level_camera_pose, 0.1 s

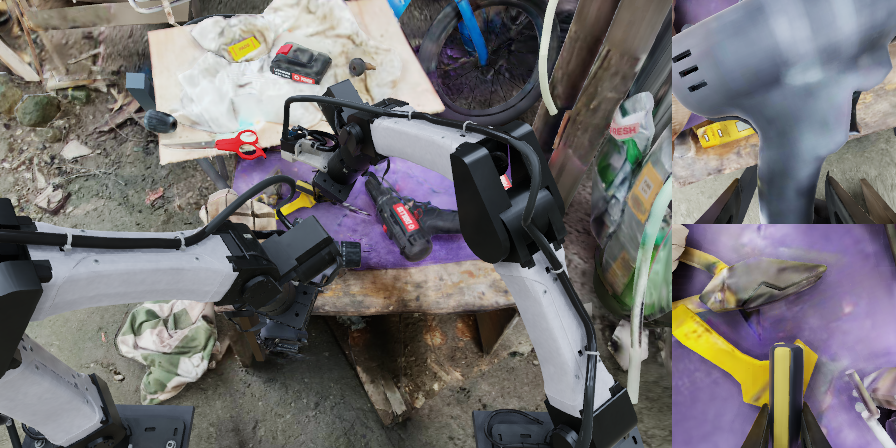R -28 714 555, -42 89 16, 39 2 92, 19. L -80 687 321, 5 95 32, 94 6 -33, 57. Camera 730, 0 83 56, 100 0 0
R493679389458589516539502592019 L480672330505595532594506467057

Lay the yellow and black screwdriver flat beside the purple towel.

R490670389456588519538499592000 L479665328512593535594500466058
